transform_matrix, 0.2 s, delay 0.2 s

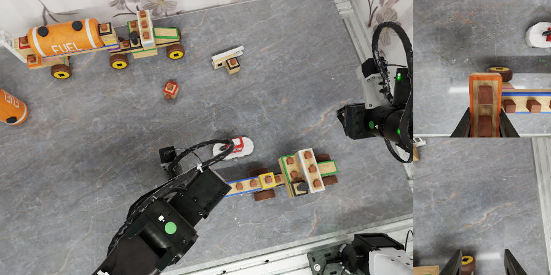R 309 -353 156, 50 -4 -87, -7 -100 0, 49. L 212 49 120, 26 -3 -96, -1 -100 3, 31. Camera 162 7 759, 26 -6 -96, -22 -98 0
right matrix: 0.865 -0.068 0.497 0.309 -0.057 -0.998 -0.037 -0.353 0.498 0.004 -0.867 0.156; gripper: 0.049
left matrix: 0.964 -0.015 0.264 0.212 -0.007 -1.000 -0.029 0.049 0.264 0.026 -0.964 0.120; gripper: 0.031

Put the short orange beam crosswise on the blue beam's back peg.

right matrix: 0.865 -0.066 0.497 0.310 -0.055 -0.998 -0.037 -0.353 0.499 0.005 -0.867 0.156; gripper: 0.050
left matrix: 0.969 -0.015 0.246 0.211 -0.012 -1.000 -0.011 0.048 0.246 0.007 -0.969 0.112; gripper: 0.000
